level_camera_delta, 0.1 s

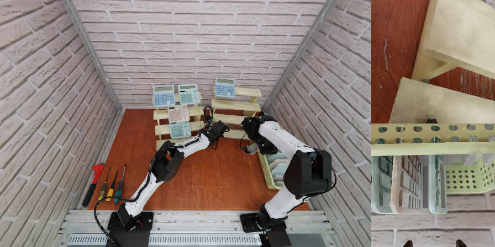R 455 633 339, 76 64 -7, 10 0 100, 34. L 188 720 518, 23 64 73, 91 -40 7, 0. Camera 799, 1 78 63, 100 -1 0

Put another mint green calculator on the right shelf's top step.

R505509507503498501499 L493527490493502507500
